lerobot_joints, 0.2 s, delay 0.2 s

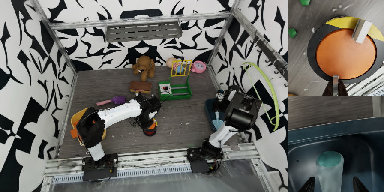R joints -34 97 53 -35 -5 -24, 269 -469 30, 19 -4 -98, -17 -98 1, 51. L joints -61 98 76 -67 0 -6, 163 42 112, 0 0 -100, -79 -62 0, 6. Camera -181 50 940, 56 -3 -83, -8 -100 -2
{"right_j1.pos": -34.3, "right_j2.pos": 96.6, "right_j3.pos": 52.6, "right_j4.pos": -34.7, "right_j5.pos": -5.0, "right_j6.pos": -23.5, "right_grip.pos": 60, "left_j1.pos": -61.0, "left_j2.pos": 98.4, "left_j3.pos": 75.7, "left_j4.pos": -67.0, "left_j5.pos": -0.3, "left_j6.pos": -6.3, "left_grip.pos": 7}

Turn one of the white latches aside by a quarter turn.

{"right_j1.pos": -34.3, "right_j2.pos": 96.7, "right_j3.pos": 52.6, "right_j4.pos": -34.6, "right_j5.pos": -5.0, "right_j6.pos": -23.5, "right_grip.pos": 59, "left_j1.pos": -60.8, "left_j2.pos": 98.3, "left_j3.pos": 74.9, "left_j4.pos": -66.5, "left_j5.pos": 0.2, "left_j6.pos": -63.5, "left_grip.pos": 2}
